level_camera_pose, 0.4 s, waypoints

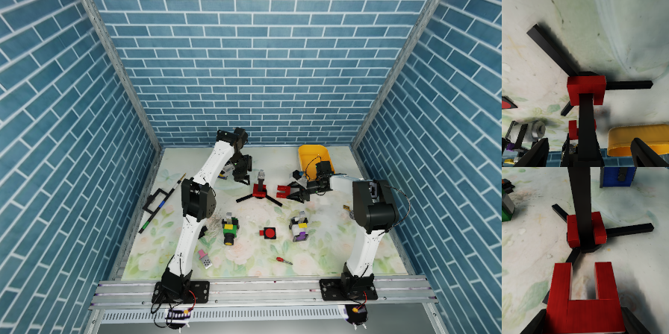R 188 817 524, -85 52 13, 19 7 98, 62. L -4 747 560, 39 92 -2, 10 -2 99, 75. Camera 877, 1 77 64, 100 -1 0
R547704381415552513519507598062 L499687390539592498510498599075

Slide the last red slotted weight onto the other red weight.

R542697383411544509511503599021 L499688390539592497510499599075
